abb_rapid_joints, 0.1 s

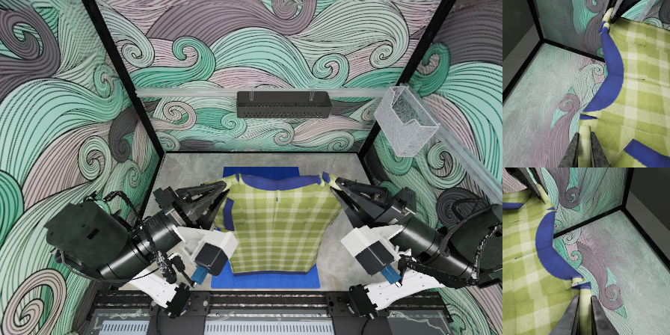R joints 106 55 95 -22 54 -84, 76 -87 607, 62 76 18, 16 -35 92, 11. L joints -113 54 97 -29 -63 86, 78 110 597, 64 -76 11, -15 -27 -95, 11. Camera -135 57 899, 65 0 -76, 0 -100 0
T_ROB_R: MoveAbsJ [106.0,55.2,95.4,-22.4,53.6,-83.8], vmax, fine, tool0;
T_ROB_R: g_MoveTo 11.5;
T_ROB_L: MoveAbsJ [-113.5,53.6,97.1,-29.2,-63.0,85.8], vmax, fine, tool0;
T_ROB_L: g_MoveTo 11.3;

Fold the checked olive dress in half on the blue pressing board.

T_ROB_R: MoveAbsJ [91.2,55.4,97.6,-38.7,36.7,-70.6], vmax, fine, tool0;
T_ROB_R: g_MoveTo 0.0;
T_ROB_L: MoveAbsJ [-96.0,52.6,96.9,-40.5,-42.4,72.1], vmax, fine, tool0;
T_ROB_L: g_MoveTo 0.0;
